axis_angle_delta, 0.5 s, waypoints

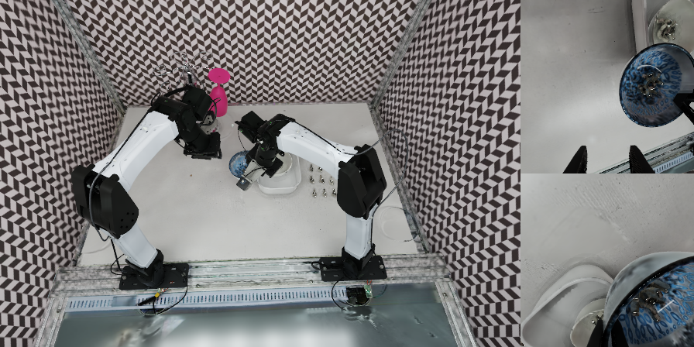R 290 -25 140, 12 15 -98, 61 77 19, 8. L 310 115 208, 13 -31 -94, -16 -94 28, 34. Camera -184 -2 891, 53 -3 -85, -4 -100 1

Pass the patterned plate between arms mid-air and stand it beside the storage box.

right position: -0.9 2.1 1.8; rotation: 0.65 -0.56 0.52 5.5; gripper: 0.0
left position: 0.1 0.0 0.0; rotation: 0.23 -0.03 0.97 0.5; gripper: 3.4
